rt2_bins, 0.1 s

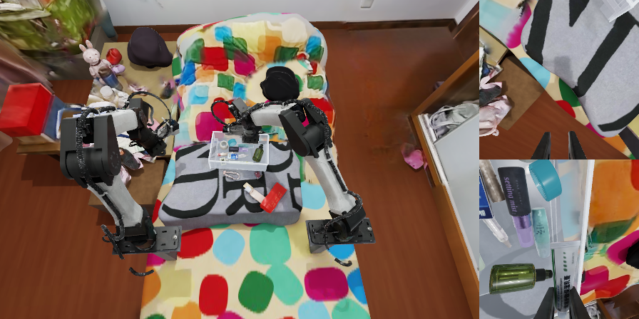R 433 -54 97, 33 -9 -94, 93 -13 34, 14. L 326 300 174, 12 -16 -98, -77 -64 1, 16. Camera -174 21 996, 48 -2 -88, -4 -100 0

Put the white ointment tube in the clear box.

0 127 128 122 128 128 128 224 128 128 128 128 128 128 210
